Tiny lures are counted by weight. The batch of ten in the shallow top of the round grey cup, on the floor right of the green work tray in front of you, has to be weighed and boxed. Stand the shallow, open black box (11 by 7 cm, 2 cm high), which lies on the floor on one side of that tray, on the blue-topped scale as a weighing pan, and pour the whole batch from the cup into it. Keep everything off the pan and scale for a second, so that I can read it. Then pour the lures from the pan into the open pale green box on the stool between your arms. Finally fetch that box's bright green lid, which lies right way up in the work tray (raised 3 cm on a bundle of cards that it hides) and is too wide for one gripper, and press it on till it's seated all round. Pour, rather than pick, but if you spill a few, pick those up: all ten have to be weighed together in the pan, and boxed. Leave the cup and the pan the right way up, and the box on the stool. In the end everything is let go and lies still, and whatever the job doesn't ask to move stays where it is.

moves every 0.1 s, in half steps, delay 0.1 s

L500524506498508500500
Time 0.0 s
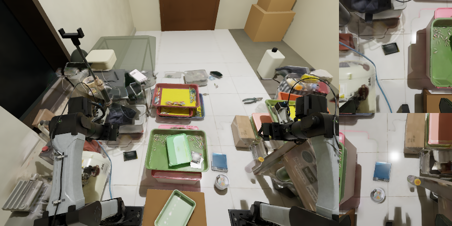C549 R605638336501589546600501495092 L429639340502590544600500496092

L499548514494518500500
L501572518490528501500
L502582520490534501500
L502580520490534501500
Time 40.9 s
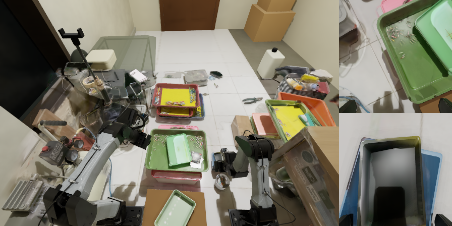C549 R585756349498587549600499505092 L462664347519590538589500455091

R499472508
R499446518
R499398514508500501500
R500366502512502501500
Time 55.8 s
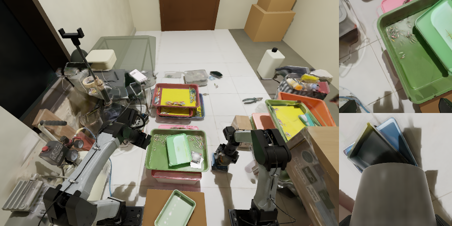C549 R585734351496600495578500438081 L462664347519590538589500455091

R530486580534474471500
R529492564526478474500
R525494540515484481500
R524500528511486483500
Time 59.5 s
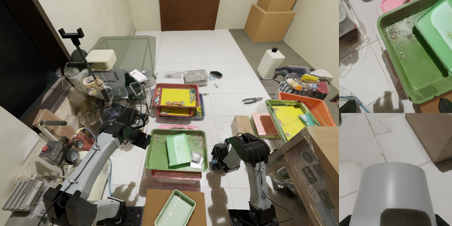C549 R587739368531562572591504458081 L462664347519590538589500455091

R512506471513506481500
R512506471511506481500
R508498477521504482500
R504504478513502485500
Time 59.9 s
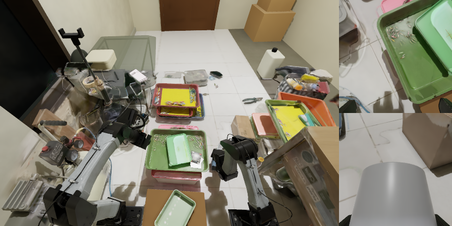C549 R586738366536548580590504457081 L462664347519590538589500455091

R510514475499502486500
R509502487497504492500
R506498494
R504498494
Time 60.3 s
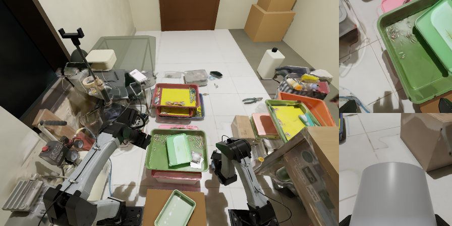C549 R587739363539543581590501457081 L462664347519590538589500455091

R502500494
R502500496
hold
hold
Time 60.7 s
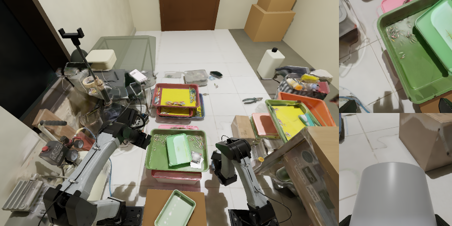C549 R587739363540543581590500456081 L462664347519590538589500455091

hold
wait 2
R500488506492500505500
R503478510485500509500
R498450524479500520500
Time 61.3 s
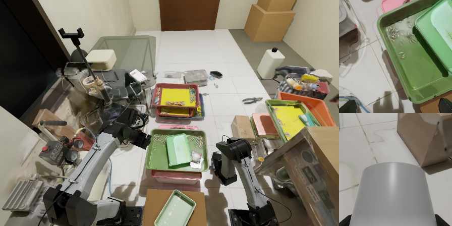C549 R588741361541549577590494456081 L462664347519590538589500455091

R497430536480502530500
R492434529481506536500
R484442523483510537500
R476458506483514539500
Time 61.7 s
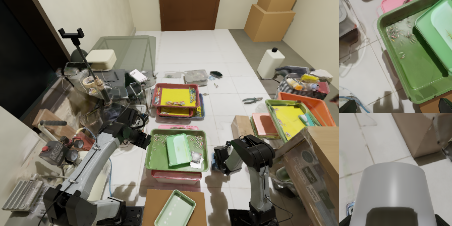C549 R590735359540568562589487456081 L462664347519590538589500455091

R475466494485520539500
R475472486485524541500
R475476484485528541500
R473478482485530541500
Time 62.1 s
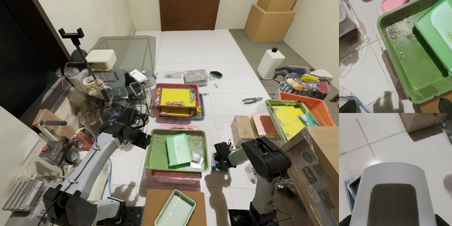C549 R589734350535584542587487452081 L462664347519590538589500455091

R471482482485530541500
R470488480485530541500
R470494478483528541500
R468500476483528543500
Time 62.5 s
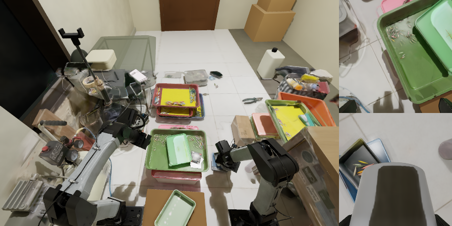C549 R587734340528594522581489443081 L462664347519590538589500455091

R466504477481528544500
R466504475481528544500
R466506475479526546500
R466508475477526546500
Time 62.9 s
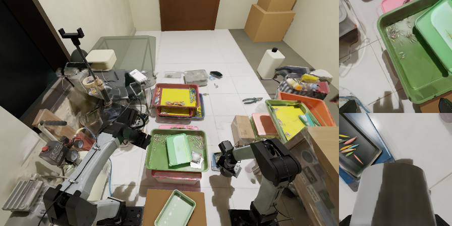C549 R585736331514599504575492434081 L462664347519590538589500455091

R466510475475526546500
R466512477475524546500
R468512476473524546500
R468508478474524548500
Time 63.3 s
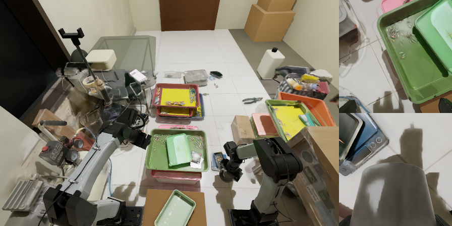C549 R584738324496599488568494427081 L462664347519590538589500455091

R469504484476522550500
R469502488478522552500
R469500490478520552500
R469500490480520552500
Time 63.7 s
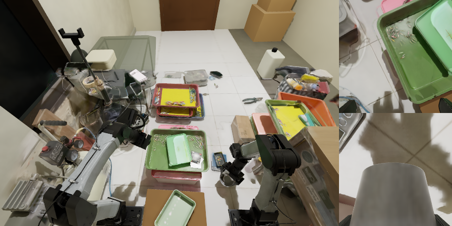C549 R582739318475593474559493420081 L462664347519590538589500455091

R469498492482520552500
R472514496488518549500
R474528502491516543500
R476532504495512537500
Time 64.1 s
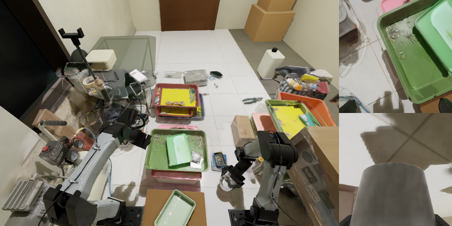C549 R580742313455582465553493415081 L462664347519590538589500455091

R481524512498510528500
R483520517504510522500
R488518521505508516500
R487516519505508514500
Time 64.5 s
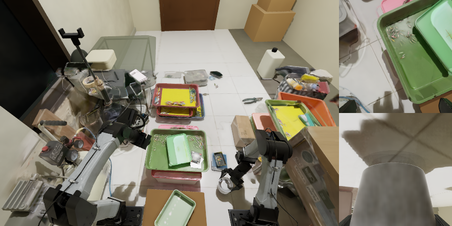C549 R579747311447576463552494414081 L462664347519590538589500455091

R489516517503508512500
R489512517503508512500
R491512515503508512500
R491514517505508512500
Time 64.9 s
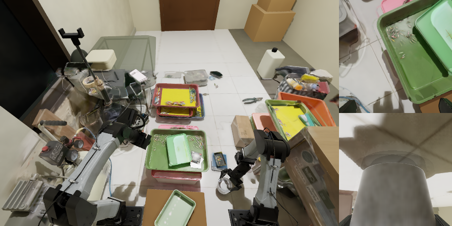C549 R579749312446576463551495414081 L462664347519590538589500455091

R491512517505508512500
R491508515503508510500
R491502515503508510500
R491502517503508510500
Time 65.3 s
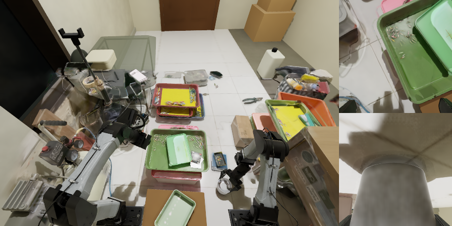C549 R579751312446576463551496414081 L462664347519590538589500455091

R491502517503508510500
R491502515503508510500
R493500511503506508500
R494498506500504506500
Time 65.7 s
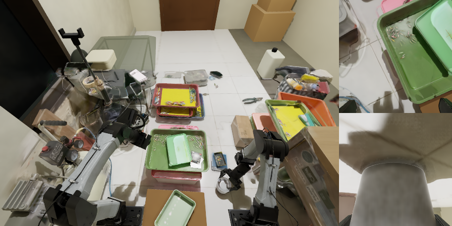C549 R578751313443575465550497413081 L462664347519590538589500455091

R496498504
hold
hold
hold
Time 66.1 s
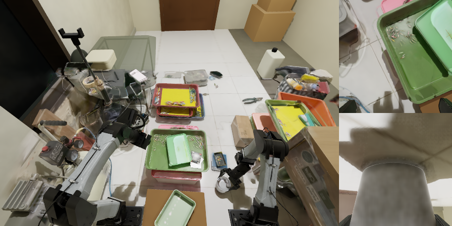C549 R578751314441574467549499413081 L462664347519590538589500455091

hold
R500500498500500500514
R500500498500500500511
R502500498500500500507
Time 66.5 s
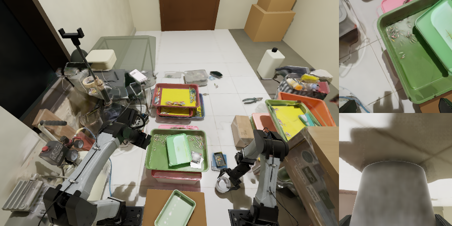C549 R577751314441574467548499413088 L462664347519590538589500455091

hold
hold
hold
R521492508503500492500
R540482519507500483500
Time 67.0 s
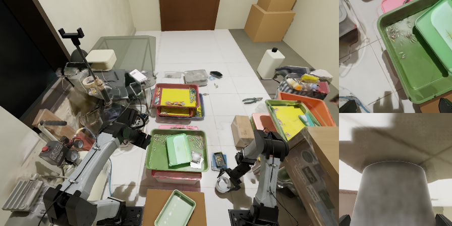C549 R578751314441573467548499412092 L462664347519590538589500455091

R548448524516498471500
R547416535525496460500
R537408535527490456500
R531420532523486454500
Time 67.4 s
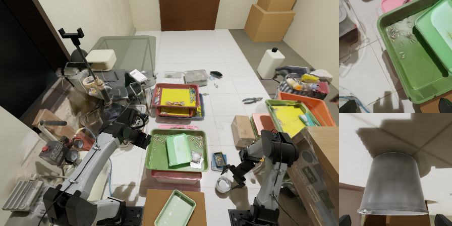C549 R583742318449582473549502413092 L462664347519590538589500455091

R518456529515476461500
R514482531512468467500
R515498543512464473500
R514502557518458475500
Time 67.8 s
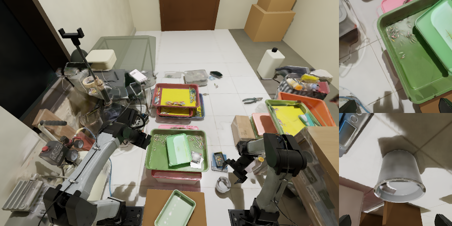C549 R584734322465590475559501420092 L462664347519590538589500455091

R512506557518456477500
R510508551516454479500
R512508553517452481500
R512508555519452481500
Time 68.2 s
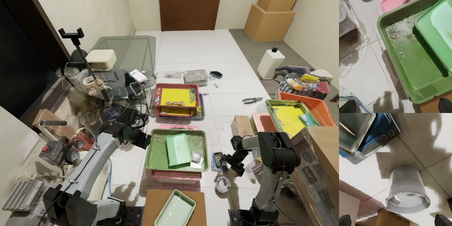C549 R584735330478595477575502434092 L462664347519590538589500455091

R510508555519450483500
R508506558521450482500
R509506560523450484500
R507506562523450484500
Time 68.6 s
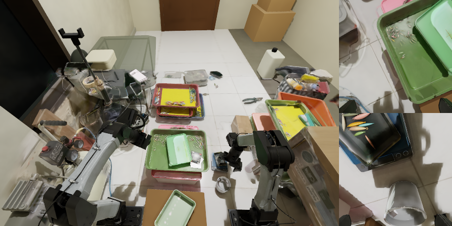C549 R584736337488597481588502453092 L462664347519590538589500455091

R507506562523450486500
R505504562523450486500
R506500546517464489500
R505500544515466491500
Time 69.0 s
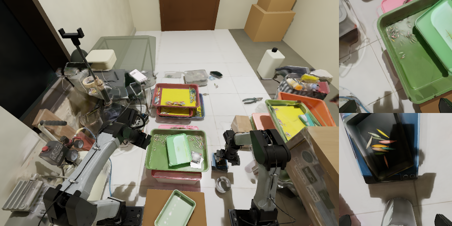C549 R585738344495599489597502474092 L462664347519590538589500455091

R503502544515468491500
R502502548515468493500
R501498536513476493500
R501498534512478493500
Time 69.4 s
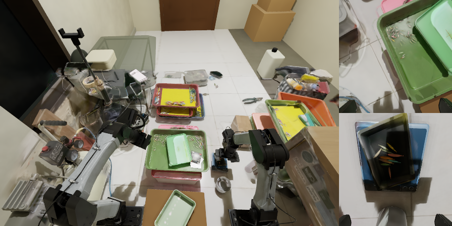C549 R585739348497600494599503488092 L462664347519590538589500455091

R501498534512480493500
R501498536513480493500
R499498538513478493500
R499498536514478495500
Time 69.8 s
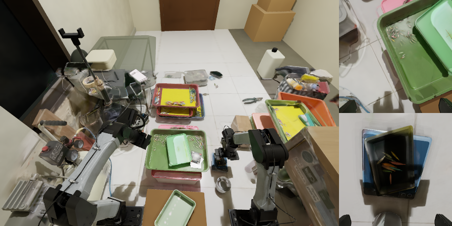C549 R585739351497600497600503497092 L462664347519590538589500455091

R498498532512482495500
R500496526510488495500
R500496522508494493500
R500496520508496493500
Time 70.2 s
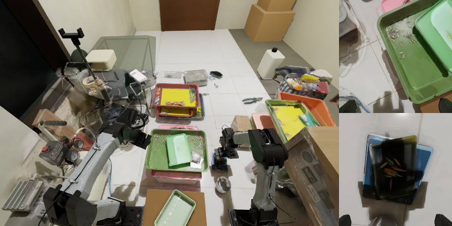C549 R585739352497600500600503504092 L462664347519590538589500455091

R500496520508498493500
R500496520506498496500
R499496516504498496500
R501498510
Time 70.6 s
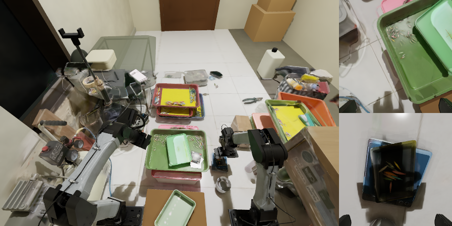C549 R585739354499600502600501506092 L462664347519590538589500455091

hold
hold
hold
hold
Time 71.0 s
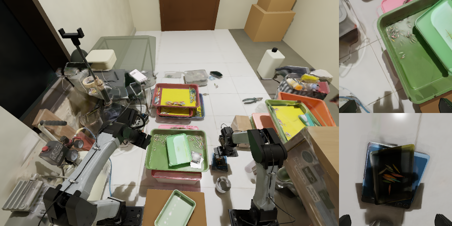C549 R585739355500600502600500506092 L462664347519590538589500455091

hold
R500506502492500501500
R498510502486500499500
R498518504474500500500
R498522502468498498500
R499526508466498499500
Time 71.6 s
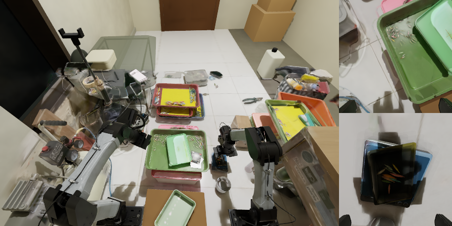C549 R585741355501600491600499506092 L462664347519590538589500455091

R498526506466498499500
R499526508468500498500
R499526508468500498500
R498534506474500498500
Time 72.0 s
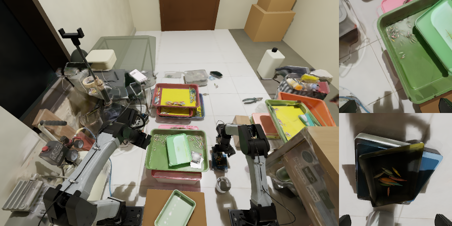C549 R585746356503595470600499507092 L462664347519590538589500455091

R498538504482500499500
R498536498486500499500
R498528496488500501500
R498522496490500501500
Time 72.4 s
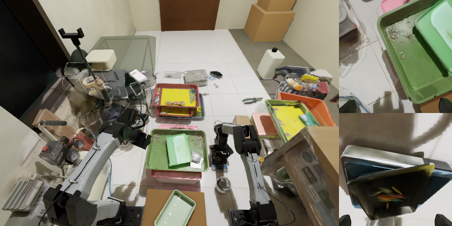C549 R585752357504592460600499507092 L462664347519590538589500455091

R500514496492500501500
R500514494
R500514494
R499516492
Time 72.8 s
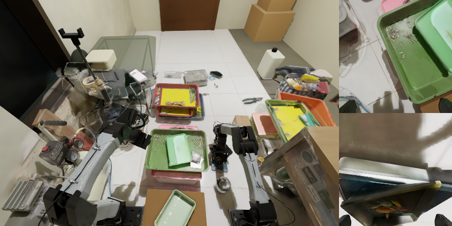C549 R585755358504590458600499507092 L462664347519590538589500455091

R500516494
R500512494
R500506496
hold
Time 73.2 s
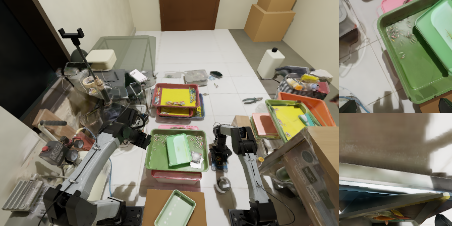C549 R585757357504590456600499507092 L462664347519590538589500455091

hold
R498502498498500500495
R498502498498500500495
R500502496498500500492
R500500494498500500492
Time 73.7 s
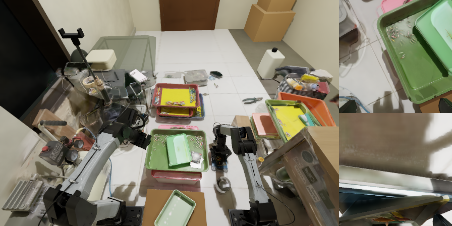C549 R585757358504590457600499508086 L462664347519590538589500455091

R500500494498500500492
R500500494498500500492
R500500496498500500492
R500500496498500500492
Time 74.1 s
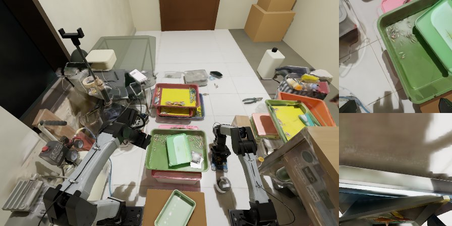C549 R584757358504590457600499508074 L462664347519590538589500455091

R500500496498500500492
R500500498500500500492
R500500498500500500492
R500500498500500500495
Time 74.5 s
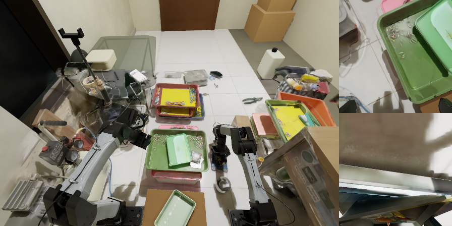C549 R584757357504590456600499508068 L462664347519590538589500455091

R500500498500500500495
R500500498500500500506
hold
hold
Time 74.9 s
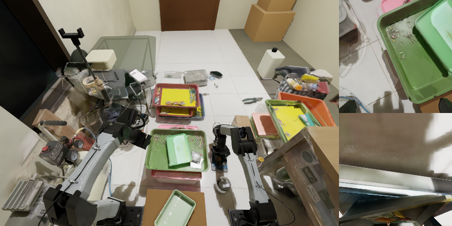C549 R584757357504590456600499508068 L462664347519590538589500455091

hold
R500482498
R500464498
R500426496
R498390504
R496358506512500501500
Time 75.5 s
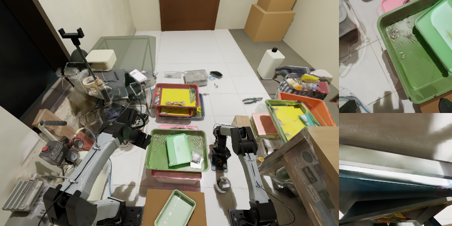C549 R585755352504587451600499508068 L462664347519590538589500455091

R492342501518502503500
R489350465518504503500
R487370437516506501500
R484384423514506501500
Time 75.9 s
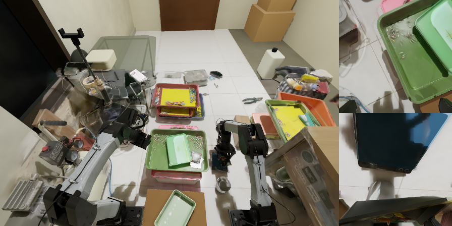C549 R584734347505589454600499509068 L462664347519590538589500455091

R480390419514510501500
R468392424516514501500
R458394425518516503500
R440398428516520503500
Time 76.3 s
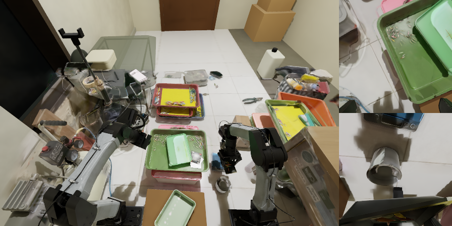C549 R582717331505590457600498508068 L462664347519590538589500455091

R428402425514524503500
R423420442512526503500
R426434452510526503500
R429442459508528503500
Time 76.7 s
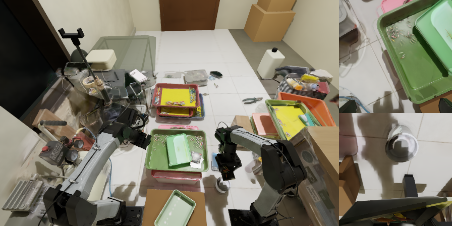C549 R571704319503593463600498504068 L462664347519590538589500455091

R450456470506524502500
R446460472508522503500
R438460471506520502500
R427456463506518504500
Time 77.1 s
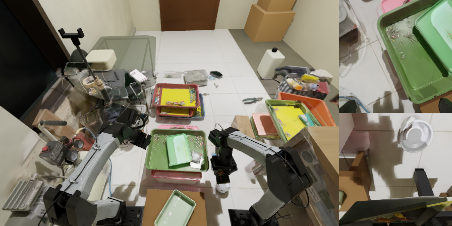C549 R562698313502594465600497498068 L462664347519590538589500455091

R442460476506518504500
R437462485510514505500
R425464486511510507500
R410462483513506507500
